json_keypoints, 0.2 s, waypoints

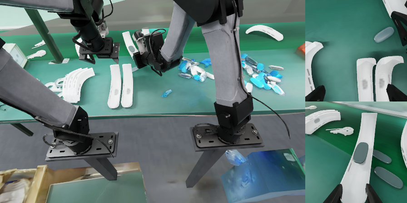R 431 55 48, 78 50 -38, 54 -84 0, 37. L 298 172 125, 37 -2 -93, -7 -100 0, 91. Camera -203 4 458, 64 -1 -77, -5 -100 -3
{"right": {"points": [337.0, -4.5, 93.3, 415.1, 79.5, 47.9, 446.0, 31.4, 48.1]}, "left": {"points": [253.6, 174.9, 236.2, 293.6, 117.0, 124.4, 301.6, 227.4, 124.8]}}

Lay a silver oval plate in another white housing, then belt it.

{"right": {"points": [390.3, 34.0, 85.1, 477.3, 105.9, 43.1, 488.6, 89.4, 43.0]}, "left": {"points": [253.2, 174.9, 236.5, 293.1, 116.0, 124.8, 301.5, 227.7, 125.1]}}
